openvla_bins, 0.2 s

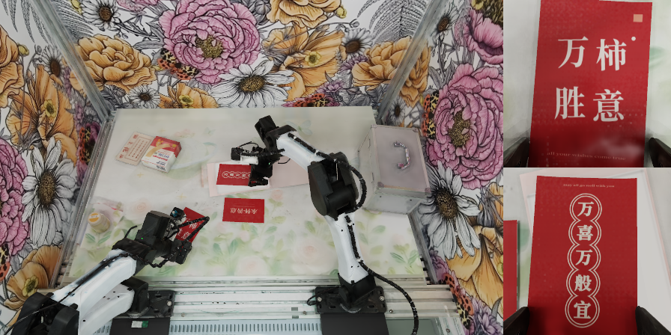R 2 21 1079, -46 49 74, 7 -81 58, 89. L -245 240 978, 18 13 97, 92 34 -22, 95. Camera 966, 0 -54 -84

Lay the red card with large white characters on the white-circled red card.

128 118 139 129 119 117 229 128 128 128 128 128 128 255
